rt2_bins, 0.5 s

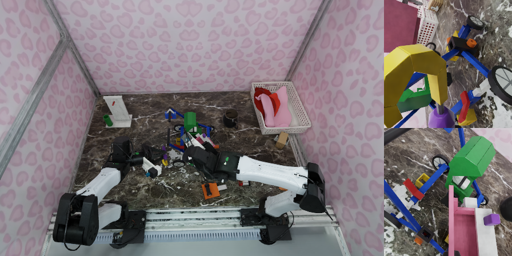R 224 -22 238, 78 20 -60, 50 -78 38, 4. L 242 130 151, 31 -90 -30, -42 16 -90, 15. Camera -178 11 986, 55 -1 -83, -2 -100 0

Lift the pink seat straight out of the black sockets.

0 109 117 128 110 130 184 255 164 158 145 111 177 154 255
